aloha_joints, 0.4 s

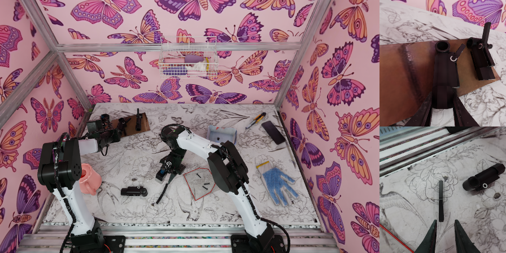R joints 43 131 107 -73 -37 -111, 241 54 64, -48 39 -78, 51 85 10, 26. L joints 9 118 66 11 15 -5, 519 338 35, 75 -16 -64, 0 -97 24, 30. Camera -116 -51 884, 62 0 -78, 0 -100 -1
[0.149, 2.054, 1.144, 0.192, 0.266, -0.079, 0.33, 0.751, 2.285, 1.874, -1.266, -0.648, -1.931, 0.28]

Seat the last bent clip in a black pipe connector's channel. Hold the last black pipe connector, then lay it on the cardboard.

[0.153, 2.091, 1.145, 0.260, 0.254, -0.070, 0.00, 0.760, 2.291, 1.885, -1.313, -0.678, -1.944, 0.29]
